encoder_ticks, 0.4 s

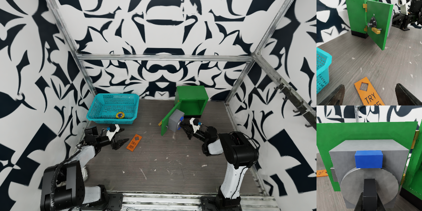R joints 7 116 37 77 -49 -1, 408 -131 132, 57 82 -3, 82 -57 -2, 14. L joints 13 81 34 3 68 43, 317 228 155, 49 -83 -27, -86 -51 0, 76. Camera -60 27 873, 65 0 -76, 2 -100 1
2123,3367,2470,2920,1493,2036,14,2200,2974,2440,2077,2817,2532,76

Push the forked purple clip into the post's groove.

2075,3382,2520,2874,1365,2037,9,2200,2974,2440,2077,2817,2532,76
